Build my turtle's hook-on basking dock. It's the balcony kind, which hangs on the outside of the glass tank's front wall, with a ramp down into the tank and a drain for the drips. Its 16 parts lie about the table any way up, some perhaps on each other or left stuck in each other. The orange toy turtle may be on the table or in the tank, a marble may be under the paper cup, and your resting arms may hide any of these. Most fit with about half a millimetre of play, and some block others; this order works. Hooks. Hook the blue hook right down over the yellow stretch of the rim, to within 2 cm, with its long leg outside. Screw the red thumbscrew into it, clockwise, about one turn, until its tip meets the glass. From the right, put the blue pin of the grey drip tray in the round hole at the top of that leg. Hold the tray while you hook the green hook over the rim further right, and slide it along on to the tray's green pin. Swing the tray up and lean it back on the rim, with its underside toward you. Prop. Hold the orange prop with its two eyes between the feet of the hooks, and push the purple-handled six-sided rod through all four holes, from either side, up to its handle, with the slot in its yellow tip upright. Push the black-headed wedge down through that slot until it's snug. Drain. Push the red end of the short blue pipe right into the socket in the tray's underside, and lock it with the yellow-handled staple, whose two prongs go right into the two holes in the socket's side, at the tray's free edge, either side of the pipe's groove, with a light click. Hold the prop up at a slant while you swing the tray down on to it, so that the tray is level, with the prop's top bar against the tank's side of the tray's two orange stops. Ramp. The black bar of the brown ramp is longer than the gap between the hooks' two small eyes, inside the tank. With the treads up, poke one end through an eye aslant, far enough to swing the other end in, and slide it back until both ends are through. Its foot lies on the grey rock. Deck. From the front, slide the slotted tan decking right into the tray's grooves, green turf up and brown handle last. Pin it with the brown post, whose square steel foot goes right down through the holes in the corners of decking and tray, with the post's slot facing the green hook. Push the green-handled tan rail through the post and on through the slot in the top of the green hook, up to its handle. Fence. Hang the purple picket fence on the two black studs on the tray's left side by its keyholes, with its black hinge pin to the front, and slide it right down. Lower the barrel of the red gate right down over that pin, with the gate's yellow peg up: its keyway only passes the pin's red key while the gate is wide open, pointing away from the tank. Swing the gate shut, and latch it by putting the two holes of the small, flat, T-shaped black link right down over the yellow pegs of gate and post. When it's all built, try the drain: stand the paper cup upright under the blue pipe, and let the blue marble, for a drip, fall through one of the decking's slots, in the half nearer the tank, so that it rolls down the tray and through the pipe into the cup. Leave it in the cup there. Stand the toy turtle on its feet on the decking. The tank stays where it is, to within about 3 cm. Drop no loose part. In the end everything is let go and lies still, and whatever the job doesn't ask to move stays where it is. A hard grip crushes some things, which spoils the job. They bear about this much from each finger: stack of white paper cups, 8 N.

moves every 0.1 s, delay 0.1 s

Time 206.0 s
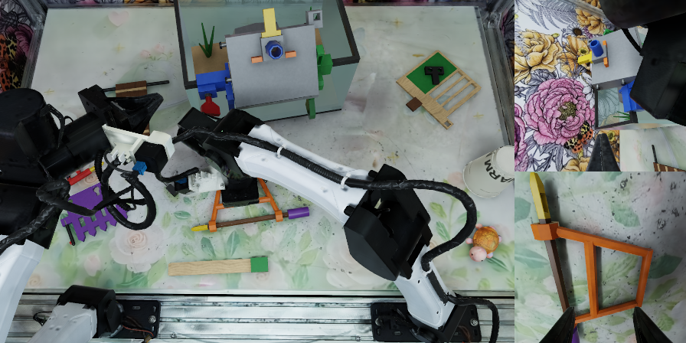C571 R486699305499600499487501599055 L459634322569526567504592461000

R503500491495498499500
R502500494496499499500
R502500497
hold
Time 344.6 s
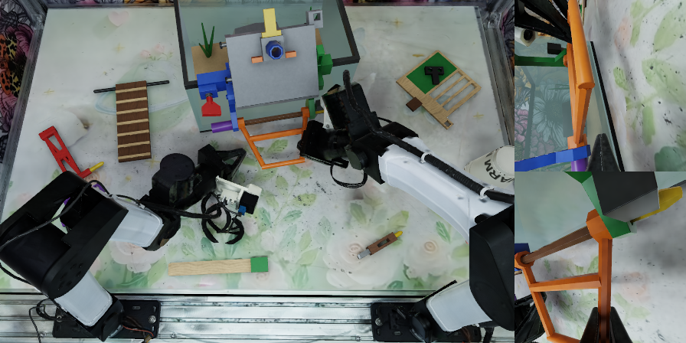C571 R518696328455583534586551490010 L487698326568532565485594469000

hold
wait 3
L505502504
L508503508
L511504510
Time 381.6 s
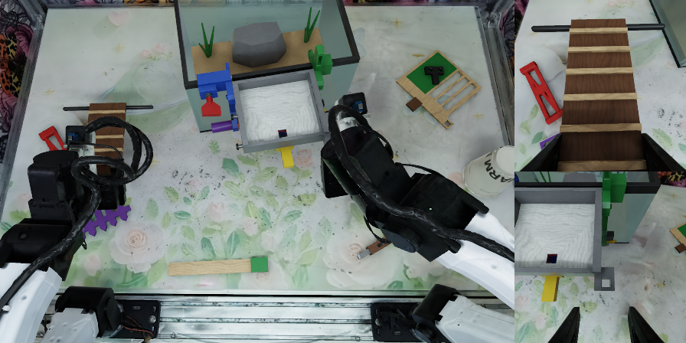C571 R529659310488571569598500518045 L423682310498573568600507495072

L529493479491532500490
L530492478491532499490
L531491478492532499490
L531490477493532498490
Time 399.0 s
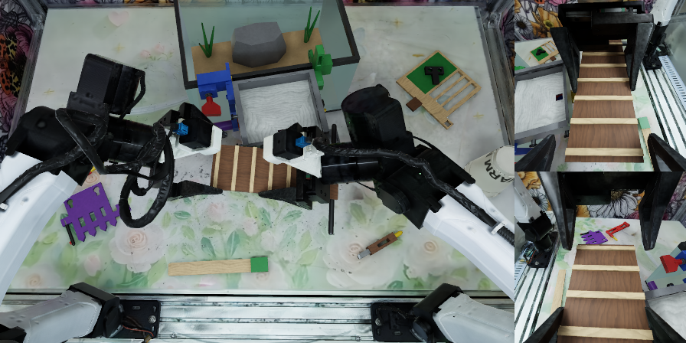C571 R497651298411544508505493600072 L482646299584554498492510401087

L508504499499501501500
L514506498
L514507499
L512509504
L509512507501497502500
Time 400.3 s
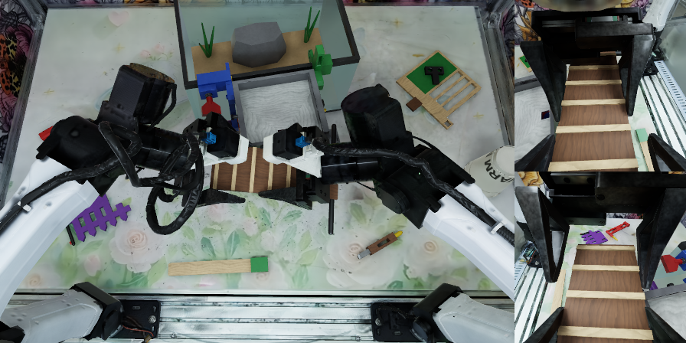C571 R497651298411545508505493600072 L491649296585553493487508401087

L500509508501496502500
L499509507501497502500
L499508507501497502500
L499507507502497502500
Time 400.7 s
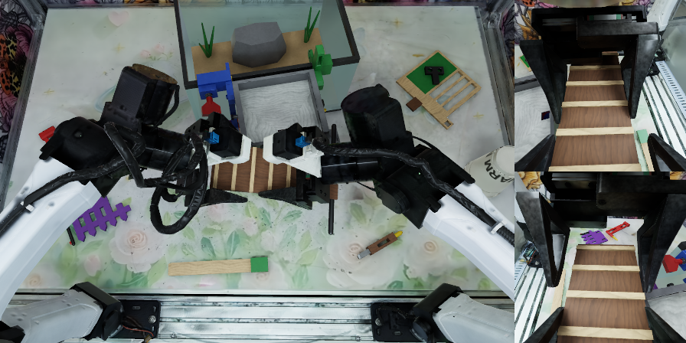C571 R497651298411545508505493600072 L491650297585553494488508401087

L499506506501498502500
L499504504
L499502502
hold
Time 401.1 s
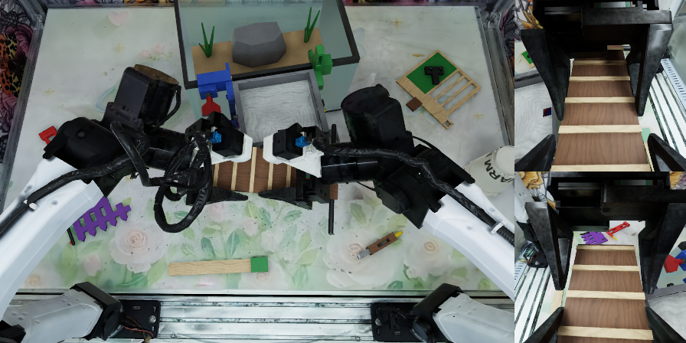C571 R497651298411545508505493600072 L491651298584555496490508401087

hold
hold
hold
L500499499501500500460
L500499499501500500460
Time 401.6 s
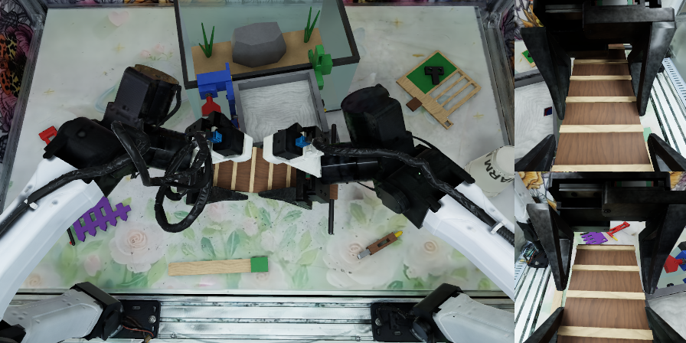C571 R497651298411544508505493600072 L491651298584555496490508401071

L500499500501500500460
L500499500501500500460
L500499500501500500460
hold
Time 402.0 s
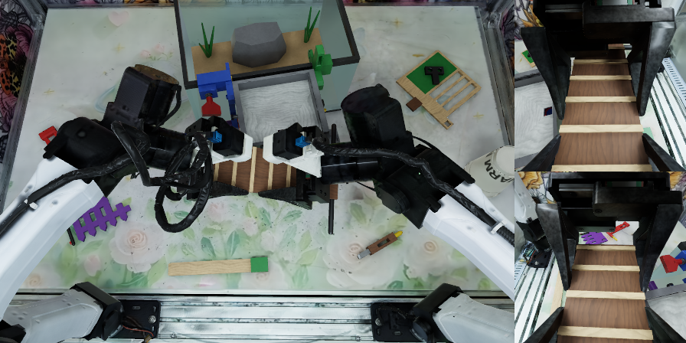C571 R497651298411544508505493600072 L491651298584555496490508401072

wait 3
R500500500500500500514
R500501500500500500506
R500500500500500500505
L501498499
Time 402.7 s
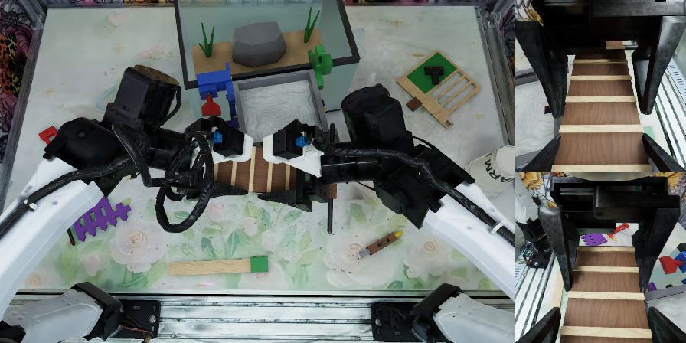C571 R497651299410544508505492600078 L491652299583556498491509401072

R501502499 L501497498
R501502499 L501497498
R501502499 L501497498
R507499499 L501497498
R512497499 L501497499
R516495498 L501498499
R514494498 L501498499
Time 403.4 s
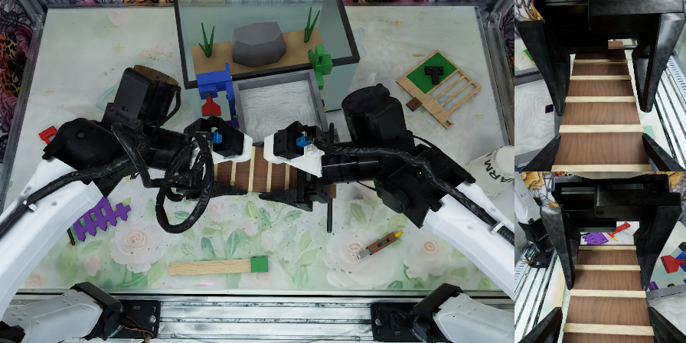C571 R498651299411544507505494600078 L491652299583556498491509401072

R512493496 L501498499
R511494496
R512494497
R513494498
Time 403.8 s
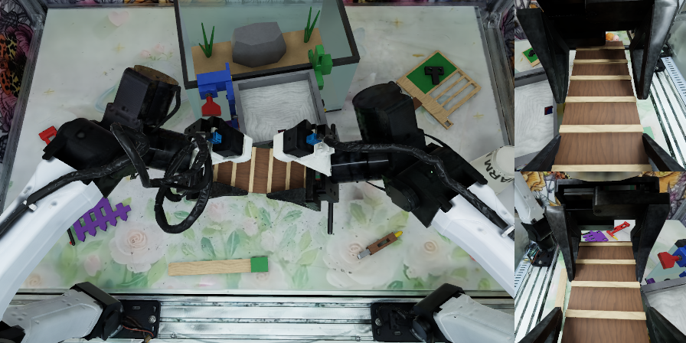C571 R501649298411544507505494600078 L491651298584555497490509401072

R513494497
R512495497
R509496497
R506497497
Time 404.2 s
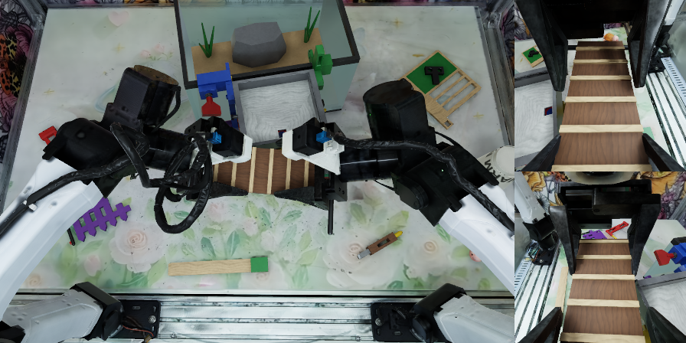C571 R503648298411544507505494600078 L491651298584555497490509401072

R504498497
R504498498
R504498498
R504498498
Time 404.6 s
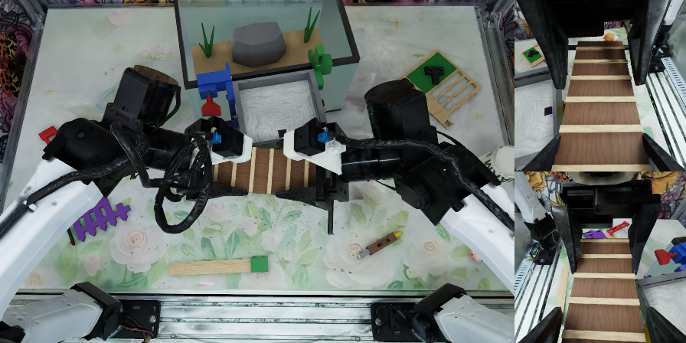C571 R503648298411544507505494600078 L491651298584555497490509401072

R504498498
R503499499
hold
hold
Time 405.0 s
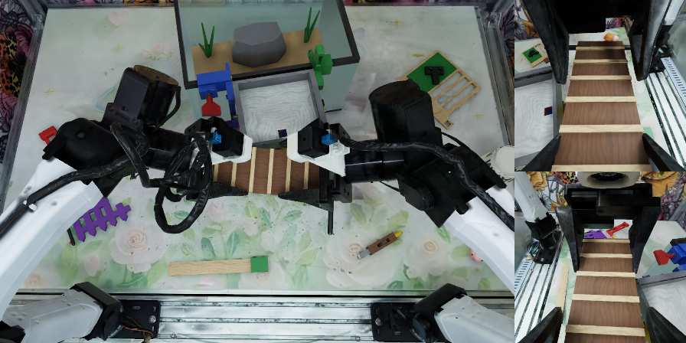C571 R504647297411544507505492600078 L491651298584555497490509401072

hold
hold
R497488502499496505510
R495475504499492511510
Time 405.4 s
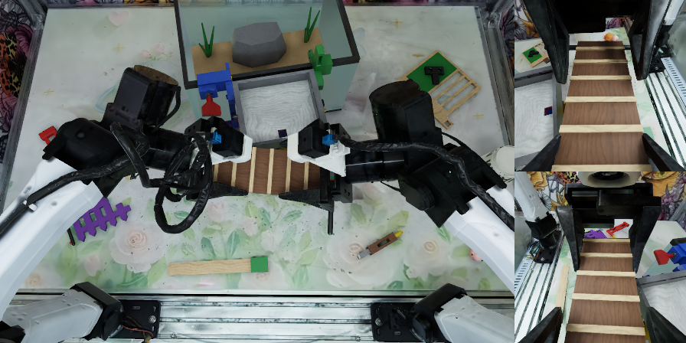C571 R504647297410543507504493600082 L491651298584555497490509401072

R493465506499488515508
R491462505500485518500
R492474502500487513500 L496488500499496502490
R495485499500491508500 L492479500499493504490
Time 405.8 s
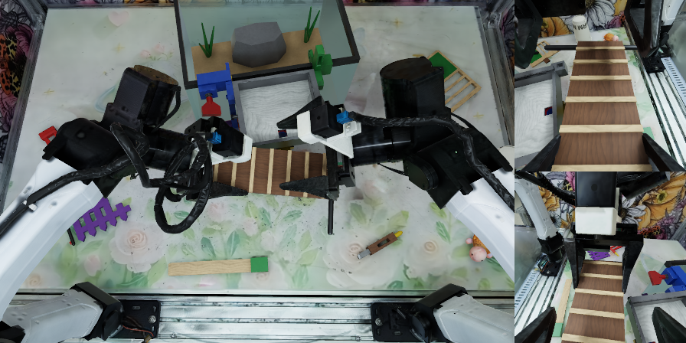C571 R503636300404530498495493600090 L491651298584555497490509401072

R497494498500495504500 L490473500499490505490
R498499499500497502500 L490481500498491505490
R498501501 L489488499497491506490
R498502502 L490494499496491507490
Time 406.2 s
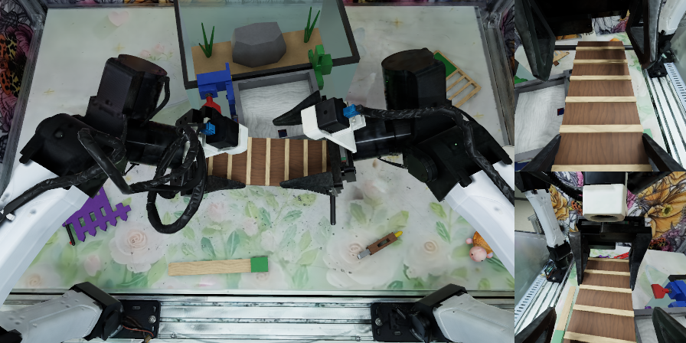C571 R503634299404526493491492599090 L489642298583555502496510401072

R498502503 L490493500496491506490
R498502503 L491492500497492505490
R499501502 L492493500498493505490
L492493500498493505490
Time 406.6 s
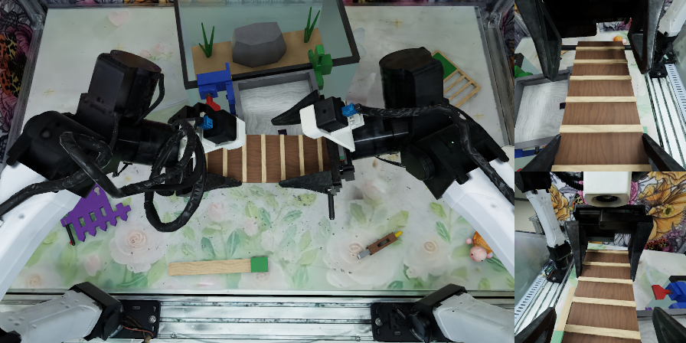C571 R502635299404526493491492599090 L488639298581558506501508400072

L492493500498493505490
L492493500498494504490
L493496500499494504490
L494499500499495504490
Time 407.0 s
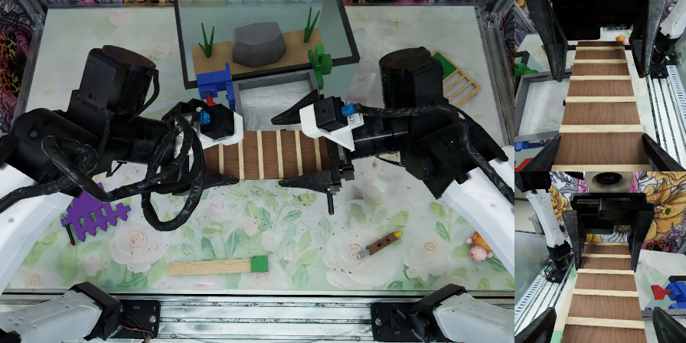C571 R502635299404526493491492599090 L487636298580559508504508400072

L495501501499496503490
L496501501499497503490
L497500501500497502490
L497500502500497502490
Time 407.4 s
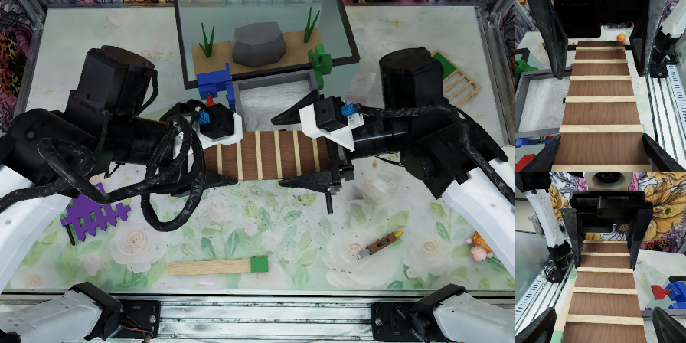C571 R502635299404526493491492599090 L486637298579560508505507400072

L497500502500497502490
L498500501
hold
hold
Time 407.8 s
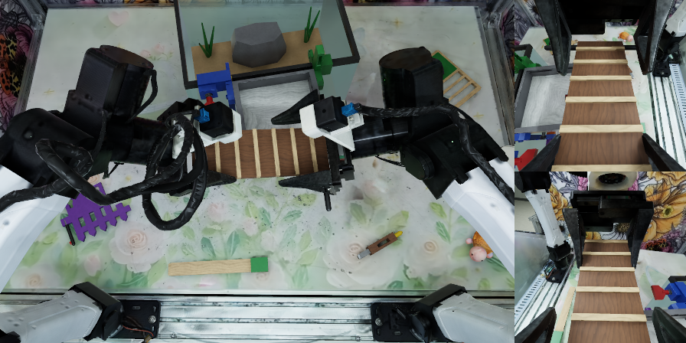C571 R502634299404526493491492599090 L486637298578562510508507401072

hold
hold
hold
R492503502
R486505503
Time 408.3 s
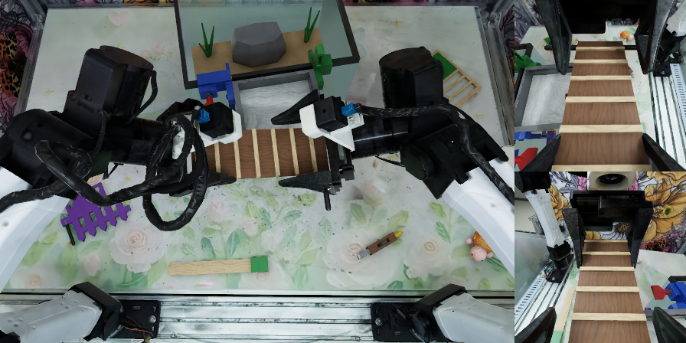C571 R502634300404526493491492599090 L485637298578562511508507401072

R486505504
R485505502
R486505502
R487506502
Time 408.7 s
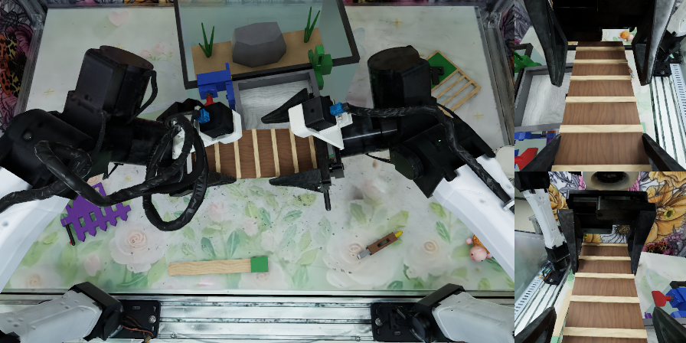C571 R498635300404525492489490599090 L485637298578562511508507401072

R488508502
R491509502498503498500
R491510502498502498500
R491511501498502498500
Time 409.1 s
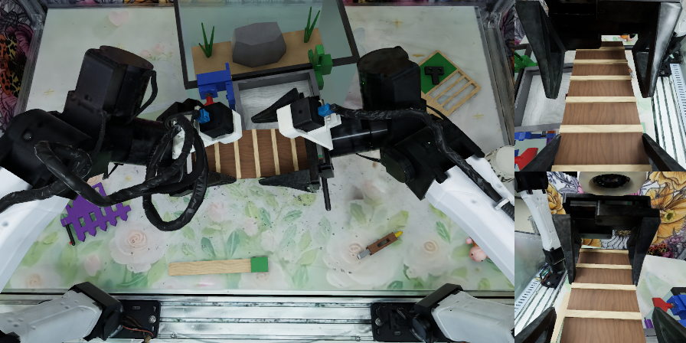C571 R495635300403525492489489599090 L485637298578562511508507401072

R490511501497502498500
R492510501498502498500
R495509501498502499500
R498509502498503499500
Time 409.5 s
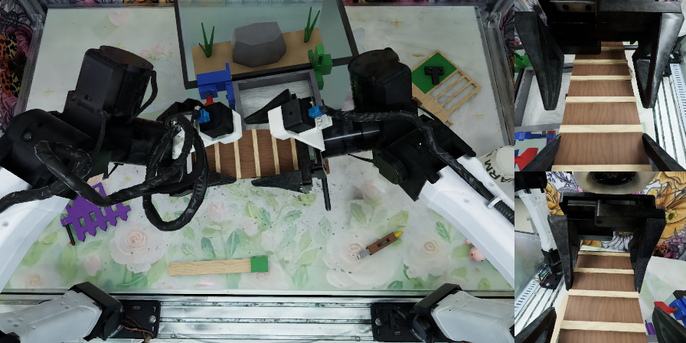C571 R492635300404525492489489599090 L485637298578562511508507401072

R499509501497502498500
R499510500497502498500
R499509500497502498500
R499509500497502498500
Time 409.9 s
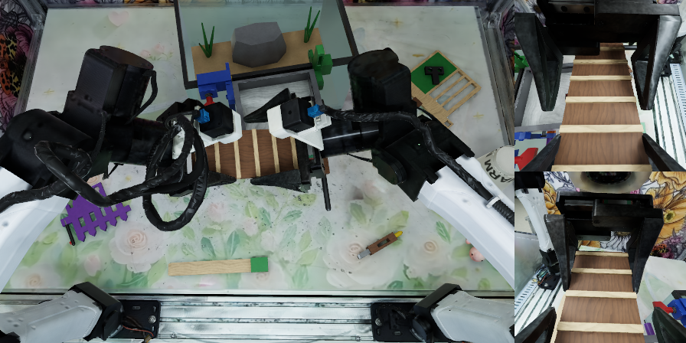C571 R492636301404525493490490599090 L485637298578562510508507401072

R500506500
R500504500
R501504500 L501498501
R501503499 L501498501
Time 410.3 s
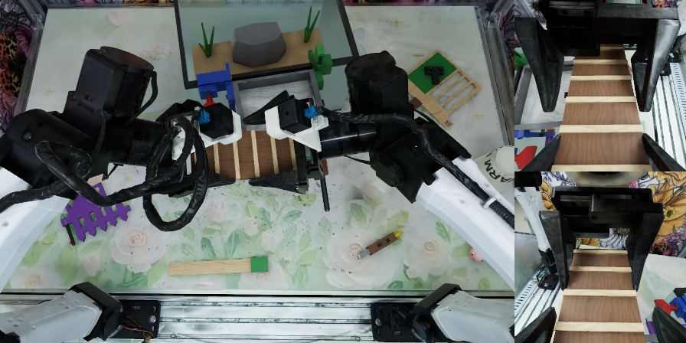C571 R492637301404526494491491599090 L485637298577563510508507401072

R501503499 L502498501
R501503499 L502498501
R501502499 L502498501
R501502499 L502497501
R501502499 L501498501
R501502499 L501498501
R501502499 L501498501
L502498501
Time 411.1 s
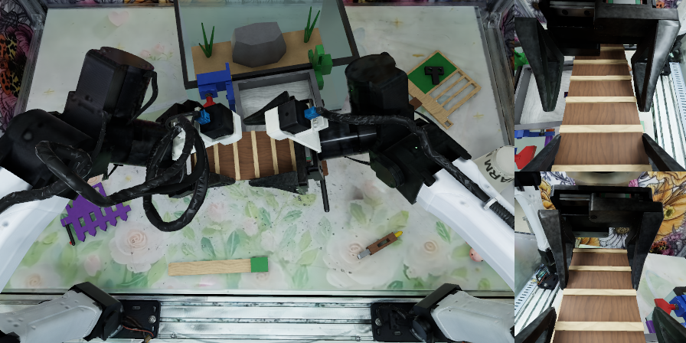C571 R492637300404526494492491599090 L485637298577563510508506401072

L502498501
L502498501
L501498501
R499503498 L501498501
R498504496499499501500 L501498501
R498504496 L502498500
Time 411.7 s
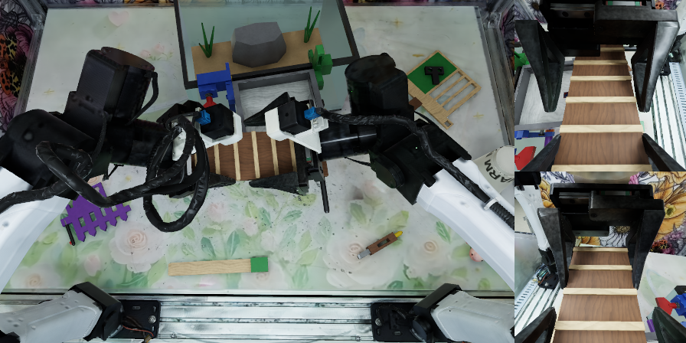C571 R492638300404526494492492599090 L485637298577563510508506400072

R498501497 L501497501
R498499498 L501496501
R498499498 L501496501
R498499498 L501496501
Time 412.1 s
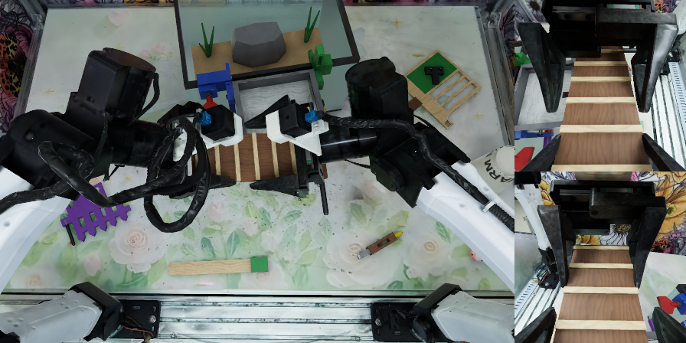C571 R492638300404526494492492599090 L485638298577563510507506400072

R498499498 L501496501
R498499498 L501496501
R498499498 L501496501
R498499498 L501496501
R498499498 L501496501
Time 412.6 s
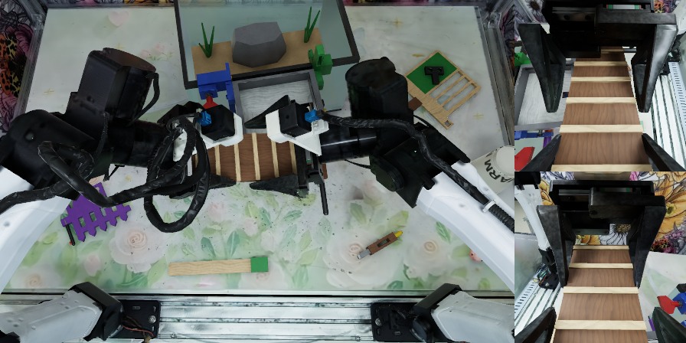C571 R492639300404526494492492599090 L485638298577563510507506400072

R498499499 L501496501
L501497501
L501497501
L500497501
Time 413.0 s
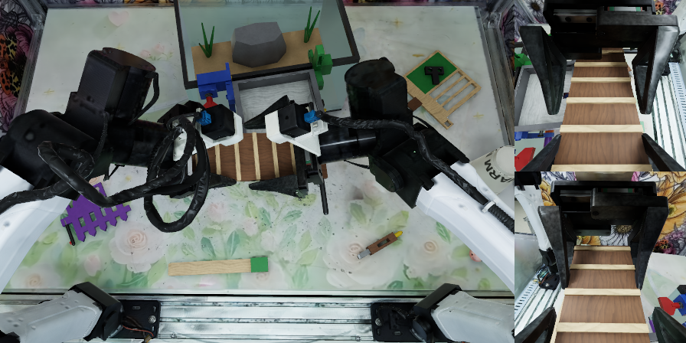C571 R492638300404526494492492599090 L486637298577563510507507400072

L500498500
hold
hold
hold
R500501499499500500460
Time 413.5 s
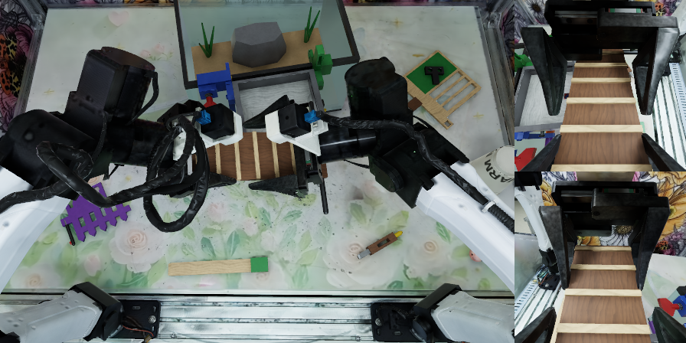C571 R492638300403525494491491599090 L486637298578562510507507401072

R500501499499500500460
R500501500499500499460
R501501501499501499460
R501501501499501499460
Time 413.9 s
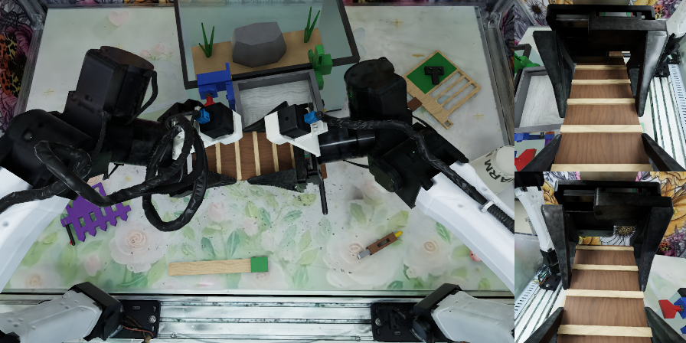C571 R491638299403525493491491599072 L486637298578562510507506400072

hold
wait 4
L499501501500500501516
L499501501500500501516
L499501500500500501515
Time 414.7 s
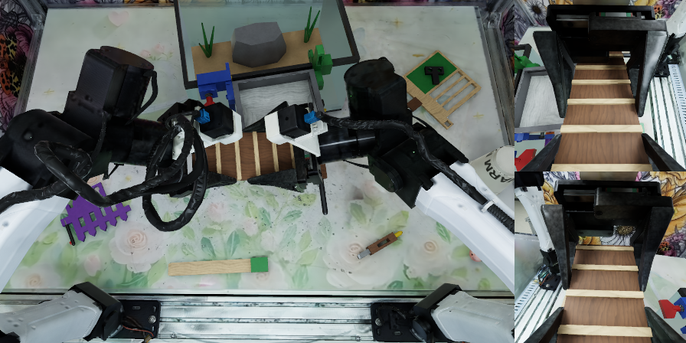C571 R492640299404527492490496599072 L487633299581558512506511401086

R500493503504500503490 L495515495494499505500
R499487503507500504490 L492526493490498508500
R499487503507500505490 L492527494490498508500
R500488503507500504490 L486520493490498508500
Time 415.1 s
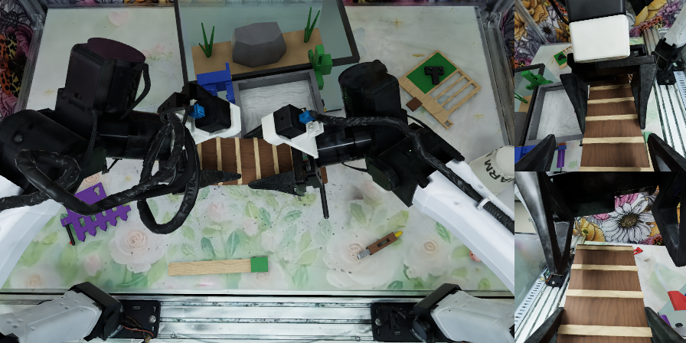C571 R492641299404528492491498600072 L487632299582556512506513401087

R500489502506500504490 L480510493492498507500
R501492501504500503490 L475499494495498505500
R501494499503500502490 L475489494497499503500
R501496498 L483491492497501502500
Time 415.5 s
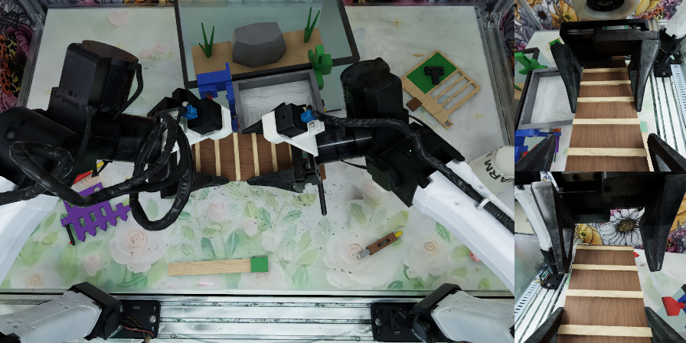C571 R491639300404525493491493599072 L481632299579560513509510401087

R501499498 L491495491496502501500
L497502491495502501500
R500503500 L498502494495501501500
R500502500 L499501496496501501500
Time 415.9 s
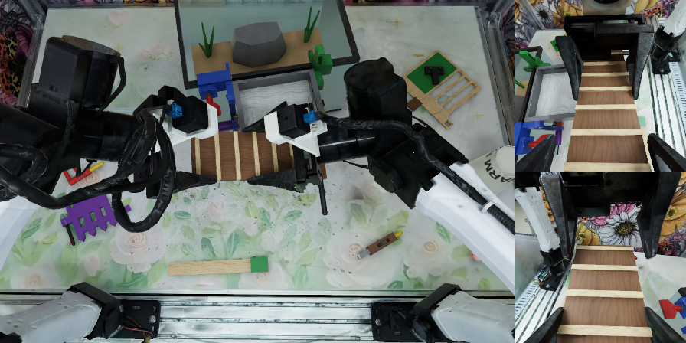C571 R491638299403525493491492599072 L479631298578561512507510401087

L499500496497501500500
L499500497
L499500497
hold
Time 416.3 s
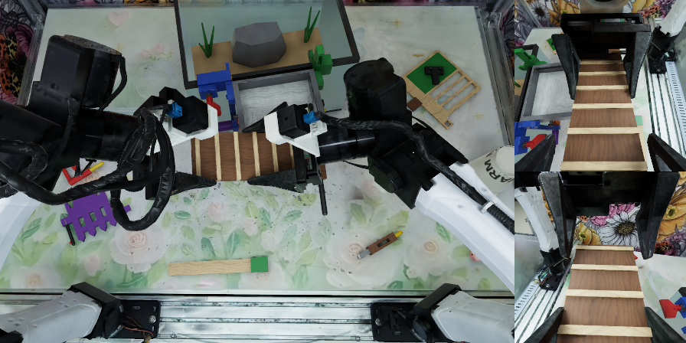C571 R491638299403525493491492599072 L479631297578562510507507400087

hold
hold
hold
R500502515498507497490
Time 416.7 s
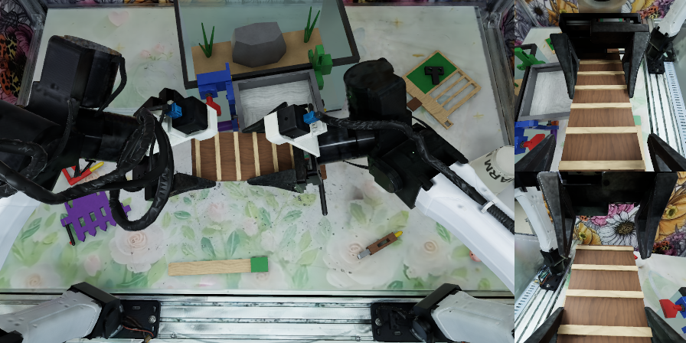C571 R491638299403525493491492599072 L479631297578562509506507400087

R501502530497514494490
R501501543497520492490
R502499552497525491490
R503500554497527491490
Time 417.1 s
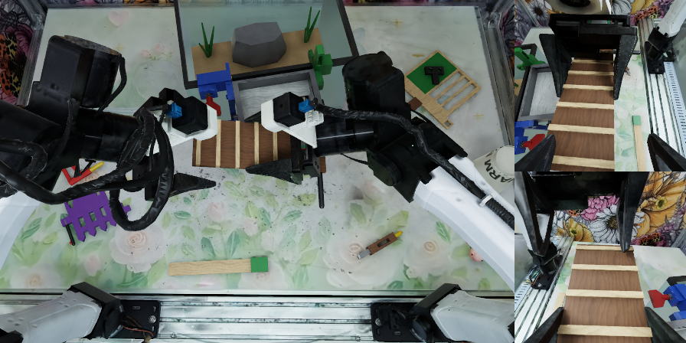C571 R492639308405531505504494600072 L479631297578562509506507400087

R503501555496528491490
R504502556496528492490
R505502557496529493490
R506501557497529494490
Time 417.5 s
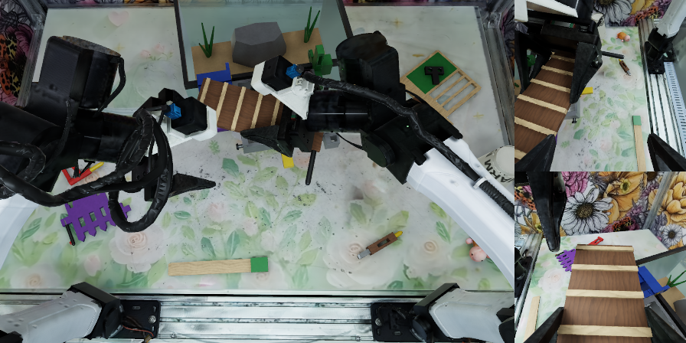C571 R492640322412540526527496596072 L479631297578562510506507400087

R507500557497530495490
R507498557498530495490
R507497556499531496490
R507497556500531497490
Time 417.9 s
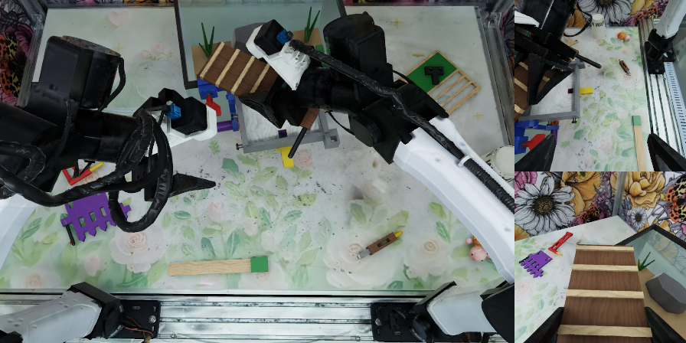C571 R494641337425546547551496586072 L479631297578561510506507400087

R507497555500531497490
R506497554501530498490
R506495554502530498490
R508495553503531499490
